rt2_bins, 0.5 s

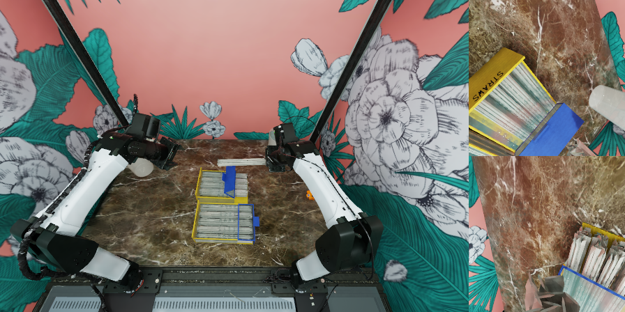R 395 -205 226, 51 20 -84, -85 -3 -52, 9. L 380 154 276, 49 -35 -80, 64 -47 60, 60. Camera -52 -61 799, 64 -1 -77, 0 -100 1

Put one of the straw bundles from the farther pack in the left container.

0 134 168 128 128 121 130 240 134 116 127 102 138 160 92
